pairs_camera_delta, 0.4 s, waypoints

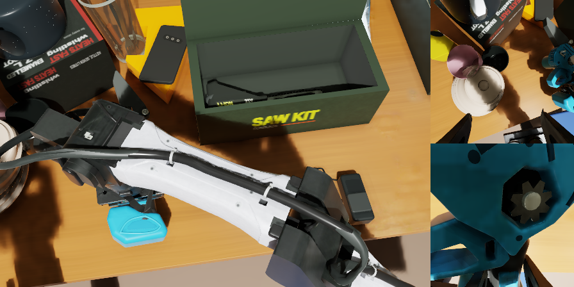R -124 75 659, 2 28 96, 98 -19 3, 38. L -352 -41 502, 15 1 99, 97 19 -15, 75. Camera 711, -4 -45 -89

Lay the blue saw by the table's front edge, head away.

R: position x=+2 y=+1 z=+19 rotation rx=+1.9 ry=+2.2 rz=+0.6 grip=-38 | L: position x=+0 y=+0 z=+0 grip=-1
